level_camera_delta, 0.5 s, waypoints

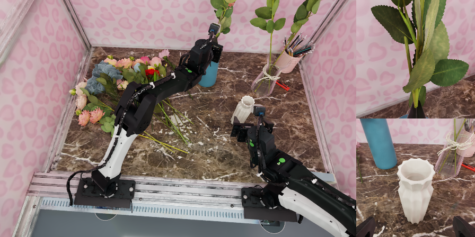R 260 714 361, 4 39 92, 100 -2 -4, 91. L 150 623 678, 44 8 90, 90 4 -44, 0. Camera 871, 0 89 46, 100 0 0

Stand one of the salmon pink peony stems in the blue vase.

R501501500500500502500 L500498502506503495499
